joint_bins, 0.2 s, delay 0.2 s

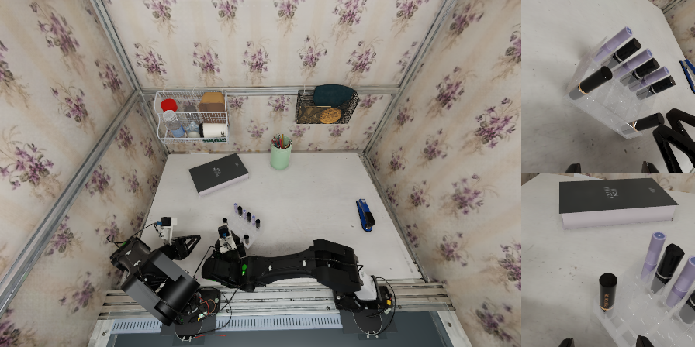R joints 85 123 86 -9 61 42, 189 184 127, 91 25 -34, 27 -96 2, 39. L joints 56 70 33 -78 64 70, 177 299 135, 64 -67 -39, -29 -67 69, 35. Camera -135 70 879, 64 -2 -77, -2 -100 1

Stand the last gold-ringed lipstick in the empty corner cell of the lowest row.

128 129 129 127 128 128 109 128 128 128 128 128 128 96
